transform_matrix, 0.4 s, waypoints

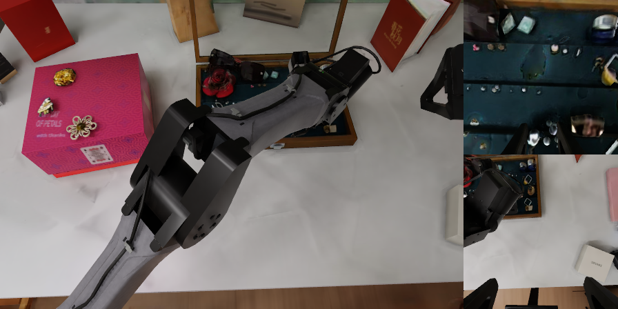R 275 -272 305, 44 0 -90, 0 -100 0, 92. L 469 -137 33, 60 6 -80, 10 -99 1, 32. Camera 56 -2 559, 49 1 -87, 1 -100 0
right matrix: 0.896 0.004 0.445 0.275 0.002 -1.000 0.004 -0.272 0.445 -0.003 -0.896 0.305; gripper: 0.092
left matrix: 0.796 0.102 0.596 0.469 0.085 -0.995 0.056 -0.137 0.599 0.006 -0.801 0.033; gripper: 0.032

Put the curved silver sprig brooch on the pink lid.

left matrix: 0.797 0.101 0.596 0.469 0.085 -0.995 0.056 -0.137 0.598 0.006 -0.801 0.033; gripper: 0.023
